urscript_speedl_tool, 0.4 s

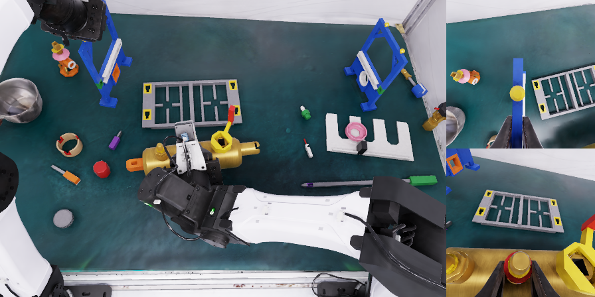R -35 612 296, -10 46 88, 99 -6 15, 29. L -228 489 495, 10 85 52, 98 -1 -18, 8. Camera 724, 4 90 44, 100 -5 0

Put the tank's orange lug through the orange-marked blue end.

speedl(in_tool([0.000, 0.000, 0.000, 0.00, 0.00, 0.00]), a=5) # right
rq_move(255) # right
speedl(in_tool([-0.087, 0.033, -0.074, 0.03, -0.03, -0.08]), a=5) # left
rq_move(255) # left
